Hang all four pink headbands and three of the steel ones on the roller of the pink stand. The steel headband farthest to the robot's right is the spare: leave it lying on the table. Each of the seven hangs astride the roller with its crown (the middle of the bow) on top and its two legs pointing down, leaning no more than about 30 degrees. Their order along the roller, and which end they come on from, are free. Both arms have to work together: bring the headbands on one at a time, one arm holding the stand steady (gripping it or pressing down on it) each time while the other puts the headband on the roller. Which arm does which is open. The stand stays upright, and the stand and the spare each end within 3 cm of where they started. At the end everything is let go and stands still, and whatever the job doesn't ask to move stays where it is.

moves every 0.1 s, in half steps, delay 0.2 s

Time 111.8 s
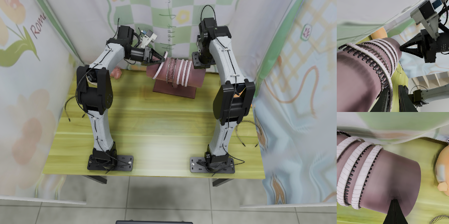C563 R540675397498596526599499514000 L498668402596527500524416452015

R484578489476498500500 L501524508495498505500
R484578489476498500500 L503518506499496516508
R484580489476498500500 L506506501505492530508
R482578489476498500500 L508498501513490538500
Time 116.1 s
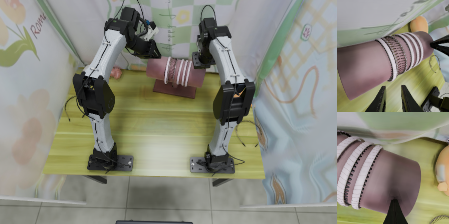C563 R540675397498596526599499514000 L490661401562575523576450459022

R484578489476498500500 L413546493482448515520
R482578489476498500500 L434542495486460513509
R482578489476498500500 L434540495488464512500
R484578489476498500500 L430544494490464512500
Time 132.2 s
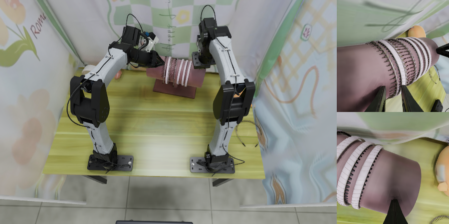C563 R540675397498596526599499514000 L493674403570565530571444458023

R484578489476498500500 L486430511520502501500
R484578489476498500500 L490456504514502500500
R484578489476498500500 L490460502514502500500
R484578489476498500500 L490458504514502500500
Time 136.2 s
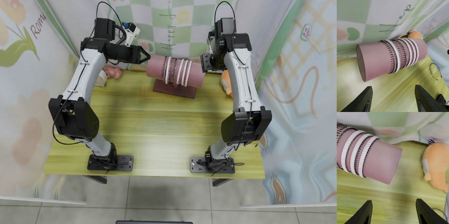C563 R546659384496591541599498515060 L478654394569559541572451450060

hold
hold
hold
hold
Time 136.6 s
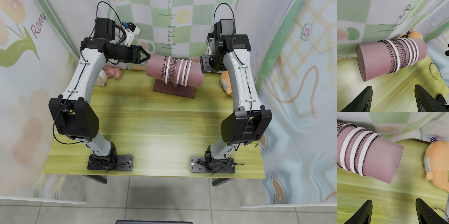C563 R546660384495591541599499515060 L478654394569559541572451450060

hold
hold
hold
hold
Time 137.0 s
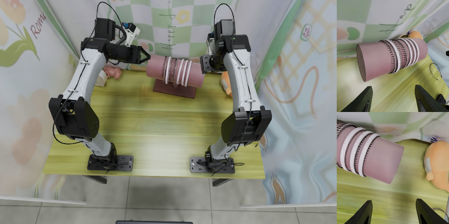C563 R546660384495591541599499515060 L478655395569560541572451450060

hold
hold
hold
hold
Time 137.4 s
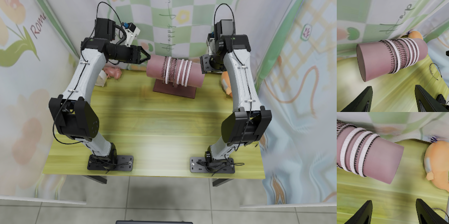C563 R546660384495591541599499514060 L478655395569560541572451450060

hold
hold
hold
hold
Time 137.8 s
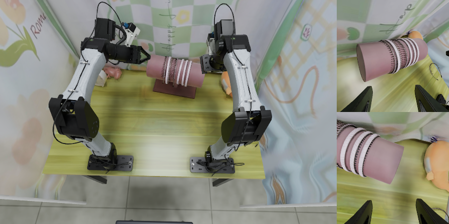C563 R546660384495591541599499514060 L478655395569560541572451450060

done
